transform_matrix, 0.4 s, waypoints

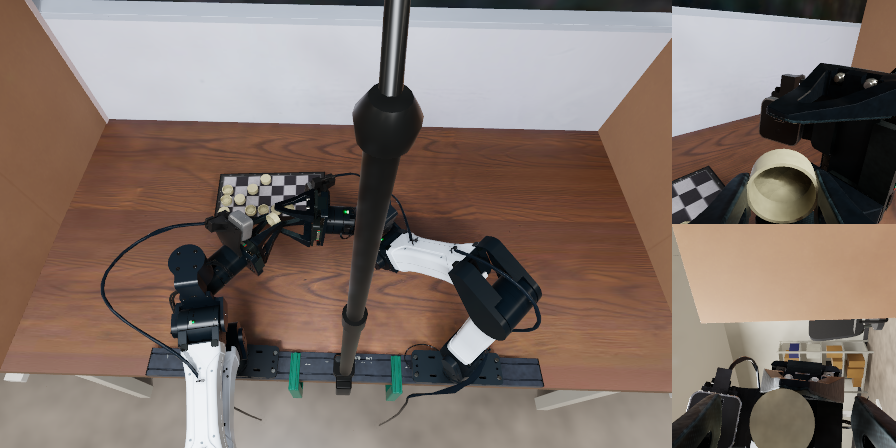R 221 138 318, -3 99 12, -11 11 -99, 58. L 203 156 320, 77 -63 -1, -63 -77 9, 30. Camera -196 21 996, 51 1 -86, 3 -100 1
right matrix: 0.993 -0.112 -0.030 0.221 0.043 0.115 0.992 0.138 -0.108 -0.987 0.119 0.318; gripper: 0.058
left matrix: 0.068 -0.630 0.774 0.203 0.065 -0.771 -0.634 0.156 0.996 0.093 -0.012 0.320; gripper: 0.030

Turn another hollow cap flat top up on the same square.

right matrix: 0.993 -0.112 -0.027 0.220 0.040 0.117 0.992 0.139 -0.108 -0.987 0.120 0.319; gripper: 0.053
left matrix: 0.067 -0.631 0.773 0.203 0.064 -0.770 -0.635 0.156 0.996 0.092 -0.011 0.320; gripper: 0.024
